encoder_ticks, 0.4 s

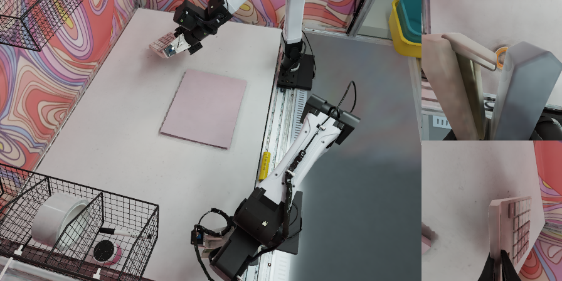R joints 20 100 60 -12 22 -52, 432 -218 95, 67 -15 -73, 64 -39 66, 9. L joints 66 57 40 -70 5 54, 73 428 93, 11 2 -99, 21 -98 1, 53. Camera 101 560 810, 13 -49 -86, -97 -25 0
2270,3182,2732,1913,2297,1457,9,2795,2698,2507,1256,2109,2658,53

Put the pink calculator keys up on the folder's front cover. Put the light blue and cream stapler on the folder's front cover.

2336,3078,2657,1896,2307,1466,0,2504,2651,2499,1266,2098,2331,12
